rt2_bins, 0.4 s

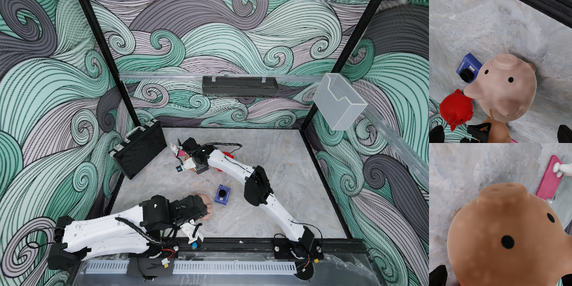R 411 154 82, 52 18 -83, 70 46 54, 98. L 102 133 149, 40 -33 -85, -31 83 -47, 97. Camera -149 66 868, 66 -1 -75, 0 -100 2

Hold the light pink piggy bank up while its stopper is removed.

0 106 117 162 130 130 126 0 123 126 126 129 123 145 1
